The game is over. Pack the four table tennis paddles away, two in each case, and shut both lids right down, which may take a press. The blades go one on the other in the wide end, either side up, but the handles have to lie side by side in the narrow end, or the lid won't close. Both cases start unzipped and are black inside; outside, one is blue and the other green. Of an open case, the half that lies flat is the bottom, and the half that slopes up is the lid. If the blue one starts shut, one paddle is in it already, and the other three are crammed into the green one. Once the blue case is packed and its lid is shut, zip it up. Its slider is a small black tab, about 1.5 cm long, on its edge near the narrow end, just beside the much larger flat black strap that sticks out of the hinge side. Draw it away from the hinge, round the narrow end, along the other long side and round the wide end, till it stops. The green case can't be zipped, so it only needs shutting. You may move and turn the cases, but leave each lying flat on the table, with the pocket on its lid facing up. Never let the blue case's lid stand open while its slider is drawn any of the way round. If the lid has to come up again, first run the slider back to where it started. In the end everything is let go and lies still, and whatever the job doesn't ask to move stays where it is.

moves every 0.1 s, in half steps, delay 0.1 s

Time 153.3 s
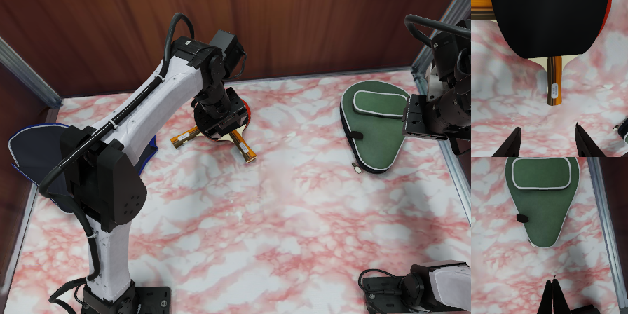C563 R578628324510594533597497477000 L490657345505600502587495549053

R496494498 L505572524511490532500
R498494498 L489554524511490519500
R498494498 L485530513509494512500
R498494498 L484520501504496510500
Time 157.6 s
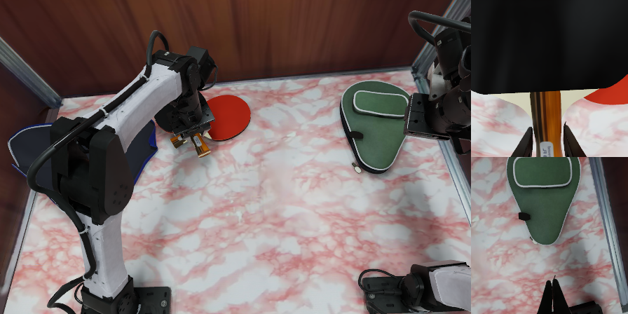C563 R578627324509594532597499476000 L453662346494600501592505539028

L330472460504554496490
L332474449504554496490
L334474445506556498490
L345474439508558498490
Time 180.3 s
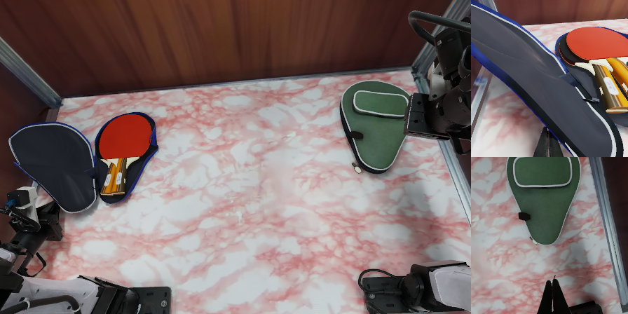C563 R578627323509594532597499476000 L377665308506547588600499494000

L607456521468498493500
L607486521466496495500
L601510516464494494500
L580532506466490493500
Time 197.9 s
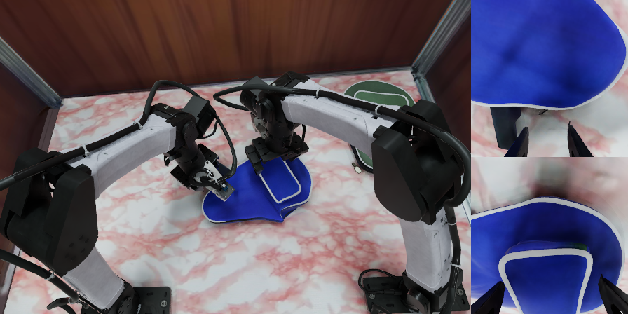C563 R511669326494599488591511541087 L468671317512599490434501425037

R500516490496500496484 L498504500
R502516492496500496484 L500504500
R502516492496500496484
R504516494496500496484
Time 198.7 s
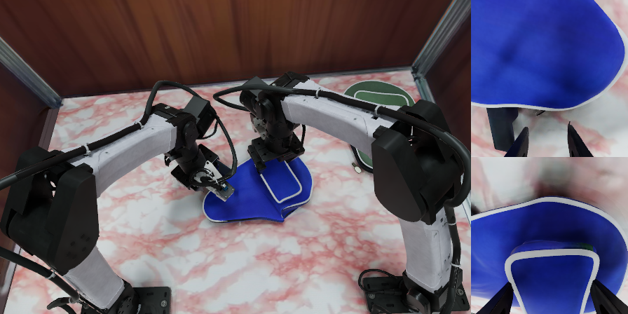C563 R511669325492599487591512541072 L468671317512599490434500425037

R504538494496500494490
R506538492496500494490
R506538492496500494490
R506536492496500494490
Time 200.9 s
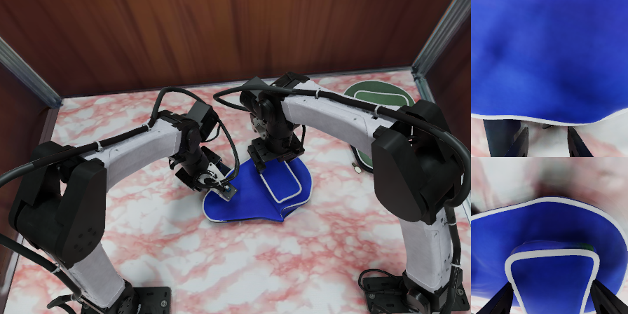C563 R510669325492599488591512541072 L469677319513599493435503424037

R506536492496500494490 L495514478494502502500
R506536492496500494490 L495512478494502502500
R506536492496500494490 L497512478
R506536492496500494490 L497512480
R506536492496500494490 L497512480
R506536492496500494490 L497512480
R506536492496500494490 L497512480
R506536492496500494490 L497512480
R506536492496500494490 L497510482
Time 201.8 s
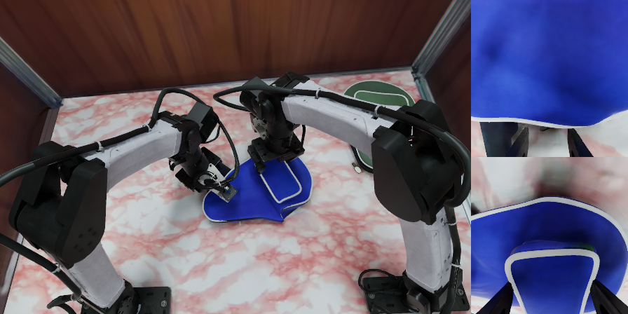C563 R510669325492599488590512541072 L469678318513599491434502425037

R506536492496500494490 L499506486
R506536492496500494490 L500502494
R506536492496500494490 L500502496
R506536492496500494490 L502502496
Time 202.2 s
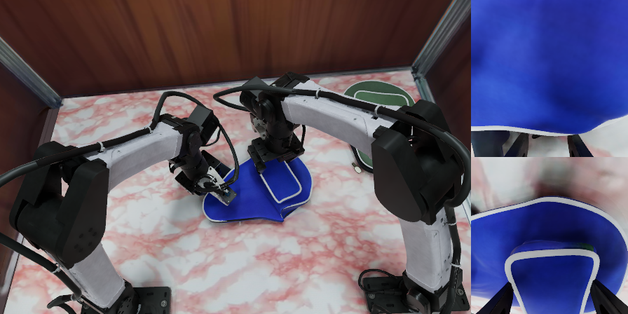C563 R510669325492599488590512541072 L468679317512599490434501425037

R506536492496500494490 L502502496
R506536492496500494490 L502500496
R506536492496500494490 L500502496
R506536492496500494490 L500502496
R506536492496500494490 L500500496
R506536492496500494490 L500500496
R506536492496500494490 L500500496
R506536492496500494490
R506536492496500494490 L496492492500502494491
R506536492496500494490 L490482490502504490491
R506536492496500494490 L487478485503496488500
R506536492496502494490 L485474481501490486500
R506536492496502494490 L483478475499482486500
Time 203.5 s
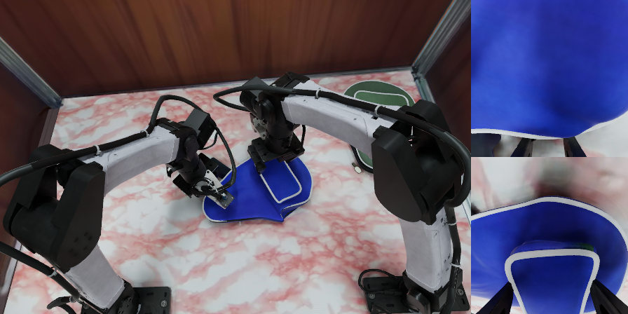C563 R510669325492599488590512541072 L466679315514599491435502424029

R506536492496502494490 L485482473497476488500
R506536492496500494490 L487482471495466486500
R506536492496502494490 L491482470495460484500
R506536492496502494490 L495482472495454484500
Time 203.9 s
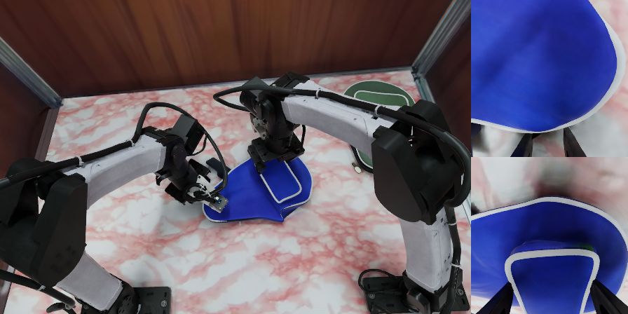C563 R510669325492599488590512541072 L463678310519598492446504416029

R506536492496502494490 L499482472493452484500
R506536492496502494490 L503484474493450484500
R506536492496502494490 L505484476493450484500
R506536492496502494490 L511484472493452484500
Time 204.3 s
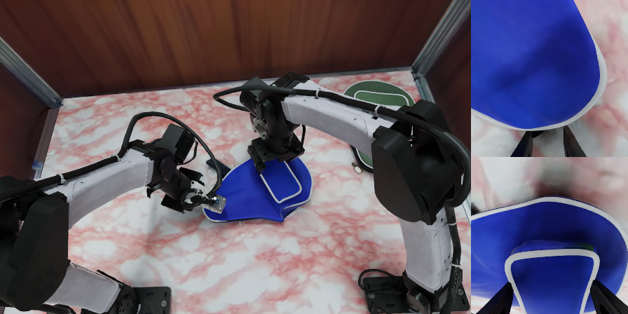C563 R510669325492599488590512541072 L462678306525597495466504406029

R506536492496502494490 L515484469493452484500
R506536492496502494490 L515484469495452484500
R506536492496502494490 L515484469495452484500
R506536492496502494490 L515488471495450484500
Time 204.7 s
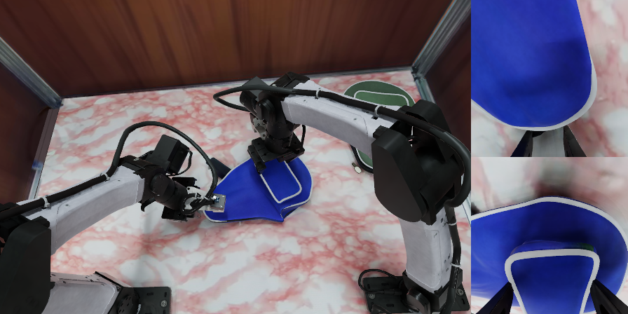C563 R510669325492599488590512541072 L463677302531595501489505401029

R506536492496502494490 L513490473497450486500
R506536492496502494490 L515490471497448486500
R506536492496502494490 L517488471497448486500
R506536492496502494490 L517488475497448484500
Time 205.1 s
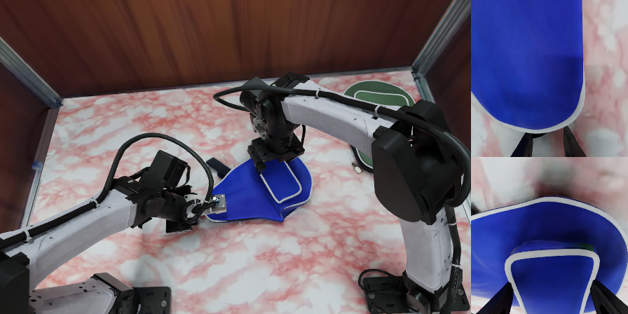C563 R510669325492599488590512541072 L465677297535593510513506401029

R506536492496502494490 L519490479497448484500
R506536492496502494490 L521490481497448484500
R506536492496502494490 L523490481495450484500
R506536492496502494490 L527490481495450482500
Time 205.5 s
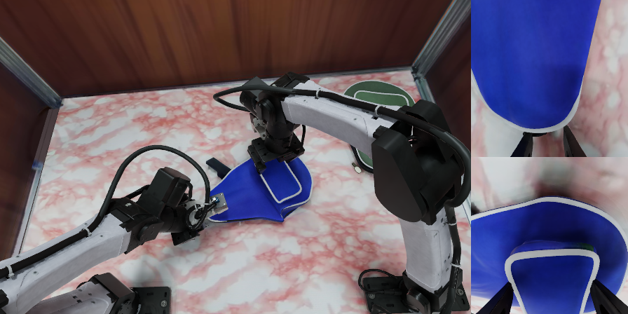C563 R510669325492599488590512542072 L466677295535591522538508408029

R506536492496502494490 L529490481495450482500
R506536492496502494490 L529490483497450482500
R506536492496504494490 L524488491497450482500
R506536492496504494490 L518494495499446488500
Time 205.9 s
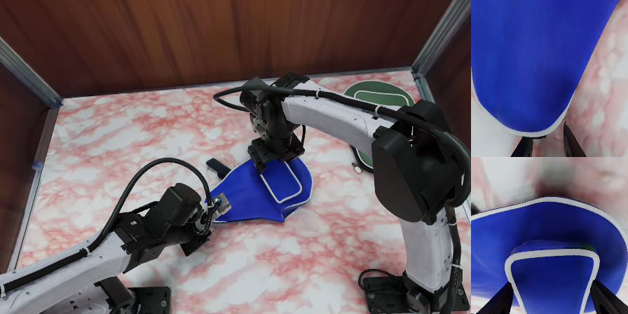C563 R510669325492599488590512542072 L470677291535589529558504418029

R506536492496504494490 L512502497498446492500
R506536492496504494490 L516494503500444492500
R506536492496504494490 L520486509500444492500
R506536492496502494490 L521480513502442492500
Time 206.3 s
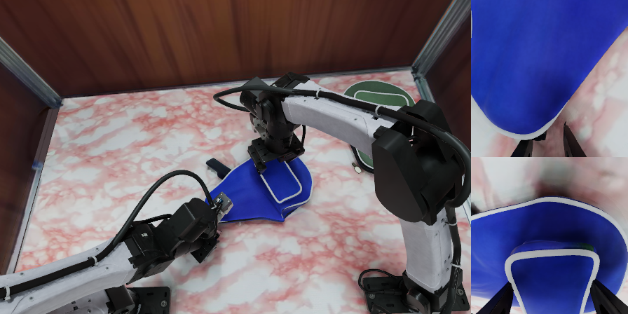C563 R510669325492599488590512542072 L473678289529589535575502434029

R506536492496504492490 L525474519504442492500
R506536492496504492490 L529474519506442490500
R506536494496504494490 L531474521506444490500
R506536492496504494490 L537474522506450490500
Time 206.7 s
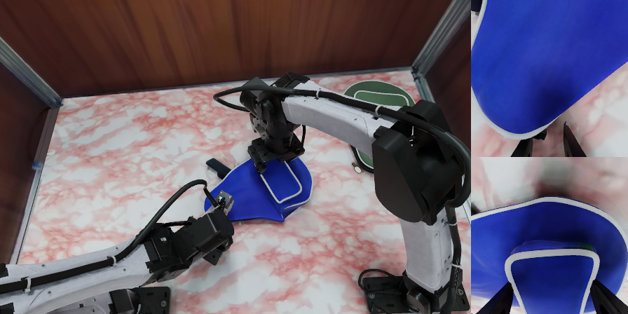C563 R510669325492599488590512542072 L475678288518590540589502454029

R506536492496504494490 L543474522509456488500
R506536492496504492490 L547474522509468488500
R506536492496504492490 L547474522508478490500
R506536494496504494490 L549474520508488490500
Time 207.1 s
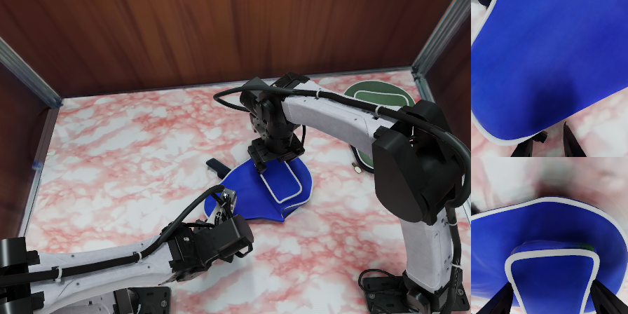C563 R510669325492599488590512542072 L480678289512590542595502469029

R506536492496504494490 L551474520510492492500
R506536492496504494490 L551474518508494492500
R506536492496504492490 L553472518508496492500
R506536492496504492490 L553472518508496492500
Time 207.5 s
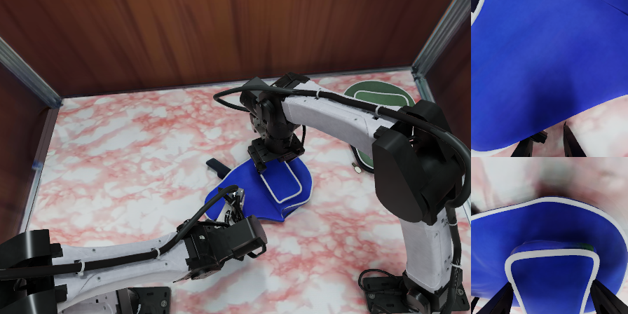C563 R510669325492599488590512542072 L485678290512590543596501471029

R506536494496504494490 L553472518508498492500
R506536492496504494490 L555472520508498492500
R506536492494504494490 L555472520508498492500
R506536492496504492490 L557472521508498492500
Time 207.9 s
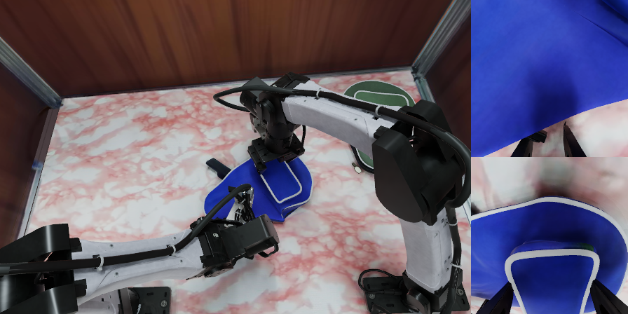C563 R510669325492599488590512542072 L491678290511590543596502471029

R506536492496504492490 L557472519508498492500
R506536492496504492490 L559472521508498492500
R506536492496504494490 L559472521510498492500
R506536492494504494490 L561470519510498490500
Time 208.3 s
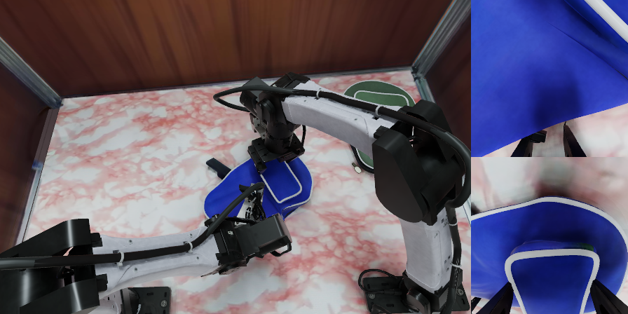C563 R510669325492599488590512542072 L496678291510590543596503471029

R506536492494504494490 L561470519510498490500
R506536492496502492490 L561470517508498490500
R504536492496502494490 L563468515508498490500
R506536492496504494490 L563468513508498490500
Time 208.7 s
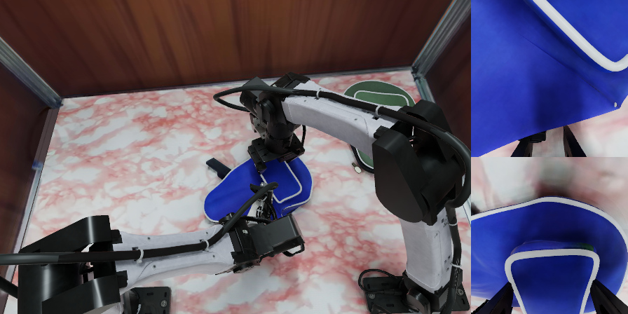C563 R510669325492599488590512542072 L501678291510590543596503472029

R506536492494504492490 L566468509509500488500
R506536492494504492490 L568468507509500488500
R506536494496504494490 L568468505509500488500
R506536494496504494490 L568466505507494488500
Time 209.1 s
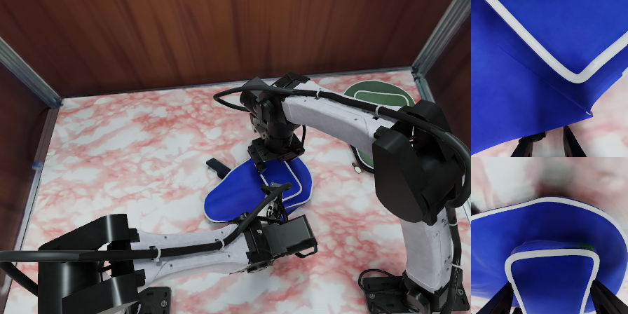C563 R510669325492599488590512542072 L506678291509590544596504472029

R506536492494504492490 L568466505507488488500
R506536492494502492490 L558468507507488486500
R506536494496504494490 L548468508509492484500
R506536494496504494490 L516462501509496486506
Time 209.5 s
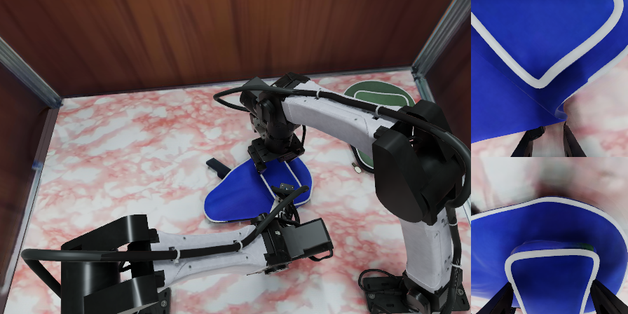C563 R510669325492599488590512542072 L511678290507590543597504476029

R506536492494504492490 L492456492509498488506
R506536492494502492490 L495430488509498486505
R506536494496504494490 L501406488511496484500
R506536494496504494490 L507396488511496484500
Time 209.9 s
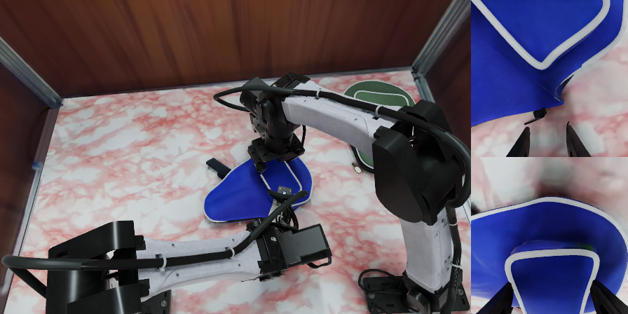C563 R510669325492599488590512542072 L510673287510589544597501475035

R506536492494504492490 L509392488511496486500
R506536492494502492490 L514400497511496486500
R506536492496504494490 L516412503511496484500
R506536494496504494490 L514434509511496486500
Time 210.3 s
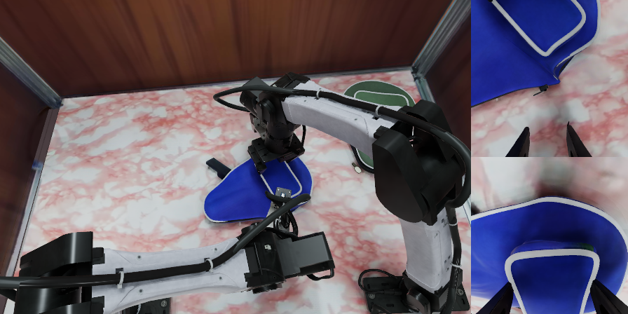C563 R510669325492599488590512542072 L509663283511589544597500475035

R506536492494504492490 L512450511511496488500
R506536492494504492490 L509474512508496492500
R506536492496504494490 L506496510506496498500
R506536494496504494490 L504496510506496500500
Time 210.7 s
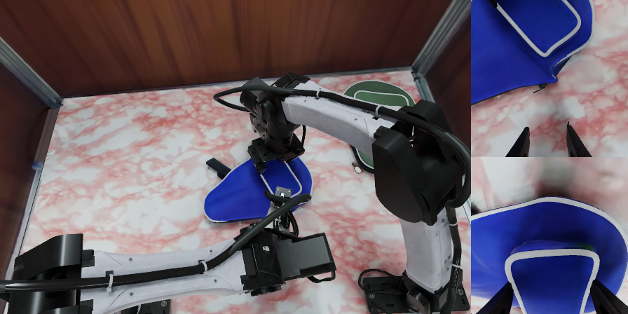C563 R510669325492599488590512542072 L509662282512589544597499476035

R506536492494504492490 L504494510506498500500
R506536492494502492490 L504490510506498498500
R506536494496504494490 L504488510506498498500
R506536494496504494490 L504488510506498498500
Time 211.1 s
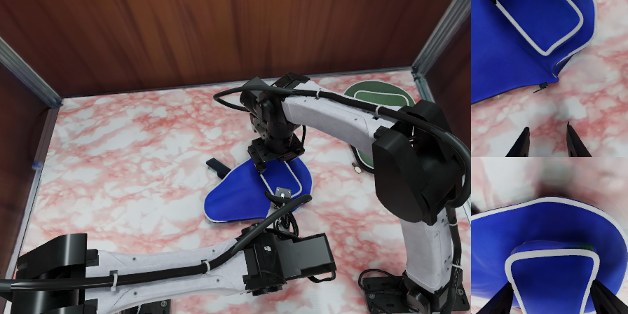C563 R510669325492599488590512542072 L509663282511589544597500476035

R506536492494504492490 L504488510506498498500
R506536492494502492490 L504488510506498498500
R506536492496504494490 L504488510506498498500
R506536494496504494490 L504488510506498498500
R506536492494504492490 L504488510506498498500
R506536492494504492490 L506488508
R506536494496504494490 L506490506
R506536494496504494490 L506492504
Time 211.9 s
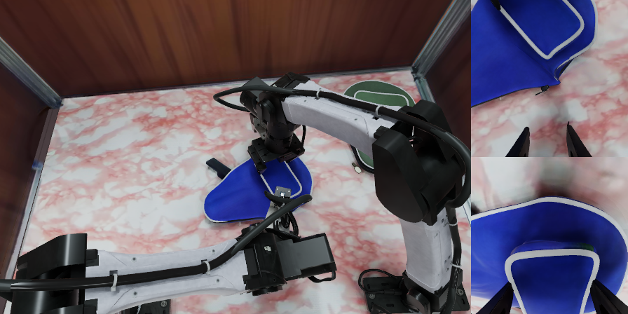C563 R510669325492599488590512542072 L509662283510588546597501477035

R506536492494504492490 L504492502
R506536492494504492490 L504492502
R506536492496504494490 L504492502
R506536492496504494490 L504494502
R506536492494504492490 L506494502
R506536492494504492490 L504494502
R506536492496504494490 L504494502
R506536494496504494490 L504494502
R506536492494504492490 L504494502
R506536492494504492490 L504494502
R506518492496504494490 L504494502
R506500494496504494490 L504494502
R504502494496504494520 L502496502
R502502498498504494520
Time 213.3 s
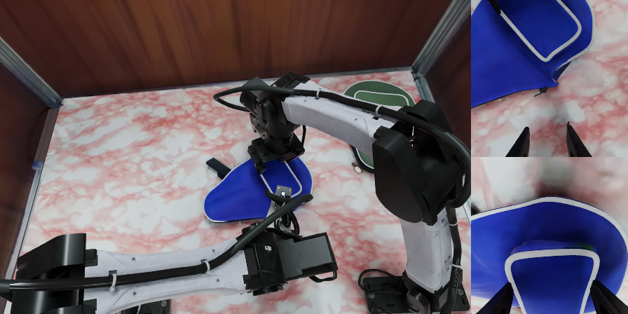C563 R511669325493599487590512541078 L509661284511588546597500477035

R500504500498502496513
R498504502
R498504502
R498506502
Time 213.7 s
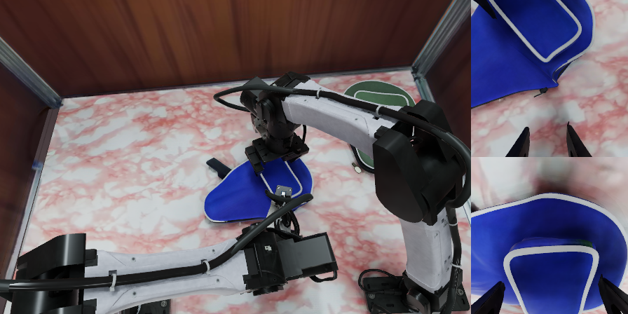C563 R511668325493599487591512541090 L509661284511588546597500477035

R496454504504500500500
R494404508506500502500
R540402502512508497495 L487470511494498496500
R588420494519514489495 L473442521488498493505
R635458470519522481487 L430454539474488499516
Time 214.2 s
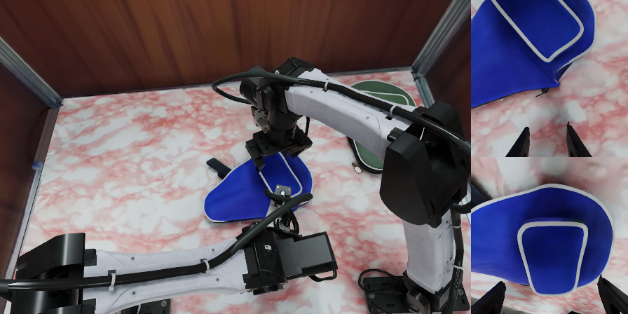C563 R515657323494599488591510539086 L506659285508589545598502479037

R660490461521526477490 L396478549460480502514
R653516433529536473476 L399504572440468505523
R642526406537546470480 L416518582424462501518
R573522383553560476469 L480518583420458488510
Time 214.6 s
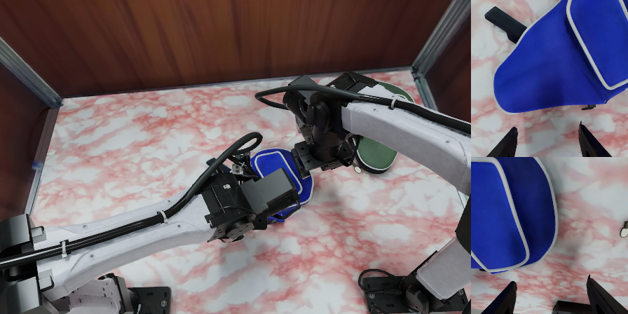C563 R540658311505600499597496524058 L487655301495597523600505502067

R506518374569570483478 L527520573423456479500
R429514395568570495490 L548542538441470475500
R395512423564574507500 L552560512459482476500
R372510456557570515500 L536558492475492483500
